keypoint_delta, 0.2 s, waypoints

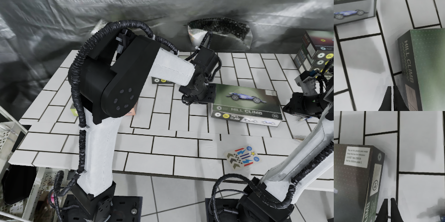R 409 518 427, -20 83 52, 96 26 -5, 5. L 130 521 481, 37 84 40, 91 -24 -33, 4. Camera 549, -2 77 63, 100 2 0

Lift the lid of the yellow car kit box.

R499500499470492501526509498 L500500500528493489473507509
